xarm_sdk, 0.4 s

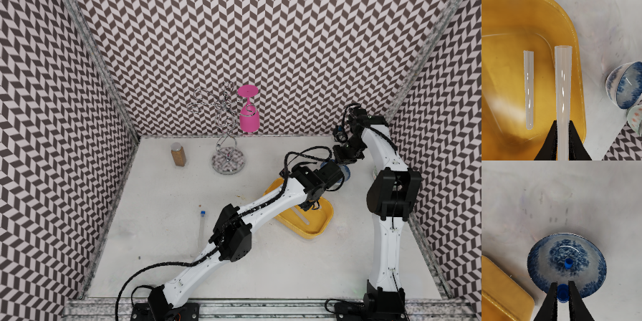R 496 -302 98, 12 14 -98, 18 -98 -12, 14. L 353 -157 97, 42 -17 -89, 60 -69 41, 13. Camera -111 68 878, 63 1 -78, 0 -100 -1
right.set_servo_cartesian([496.2, -302.3, 98.4, -173.3, -8.1, 9.7])
right.set_gripper_position(125)
left.set_servo_cartesian([353.0, -156.6, 96.9, 155.1, -10.9, 46.2])
left.set_gripper_position(113)

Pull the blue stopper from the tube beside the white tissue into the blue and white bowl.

right.set_servo_cartesian([488.4, -303.3, 56.1, -177.9, -10.4, 10.3])
right.set_gripper_position(0)
left.set_servo_cartesian([322.1, -121.6, 70.4, 166.6, -9.5, 48.4])
left.set_gripper_position(0)
